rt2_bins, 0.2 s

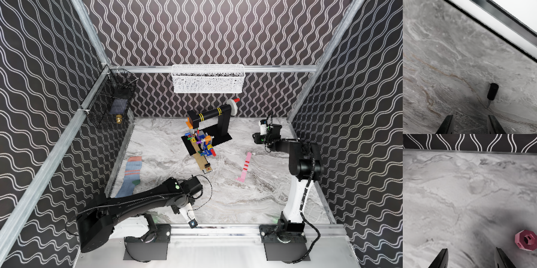R 551 -296 47, 77 17 -62, 16 -98 -8, 46. L 114 144 65, 11 -6 -99, -51 85 -11, 34. Camera -125 62 900, 63 0 -78, 0 -100 0

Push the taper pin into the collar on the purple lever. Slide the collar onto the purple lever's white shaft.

0 127 126 125 130 131 129 128 127 130 128 131 127 123 161
